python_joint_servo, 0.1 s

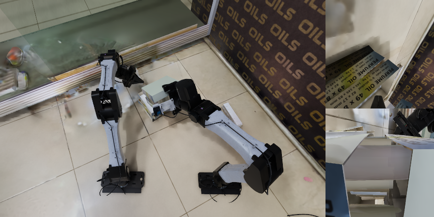R joints 38 78 66 -23 1 -87, 331 25 239, 65 49 -58, 49 32 81, 87. L joints 7 140 133 -82 49 -25, 489 162 129, 10 -75 -65, 48 -54 69, 0. Camera -112 46 927, 48 0 -88, 1 -100 1
right.servo_j([0.660, 1.367, 1.146, -0.400, 0.009, -1.527])
right.gripper.move(0.087)
left.servo_j([0.130, 2.447, 2.318, -1.428, 0.862, -0.429])
left.gripper.move(0.000)

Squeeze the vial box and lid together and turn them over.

right.servo_j([0.659, 1.302, 1.005, -0.082, 0.013, -1.560])
right.gripper.move(0.083)
